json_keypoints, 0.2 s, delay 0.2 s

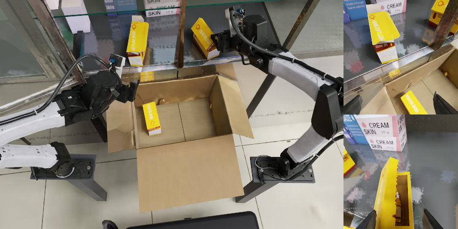R 437 -154 242, 76 48 -45, 46 -88 -15, 54. L 254 175 225, 82 -34 -46, -37 -93 3, 85. Camera -257 23 976, 45 -1 -89, 1 -100 1
{"right": {"points": [345.8, -211.1, 295.7, 420.0, -121.9, 248.0, 453.8, -186.4, 236.6]}, "left": {"points": [155.2, 215.7, 279.4, 234.3, 126.0, 225.9, 273.2, 223.7, 223.2]}}

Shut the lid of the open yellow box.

{"right": {"points": [351.0, -211.4, 268.6, 428.5, -132.6, 210.6, 459.8, -193.4, 210.3]}, "left": {"points": [155.4, 215.7, 279.4, 234.3, 125.5, 226.0, 273.7, 224.3, 223.2]}}
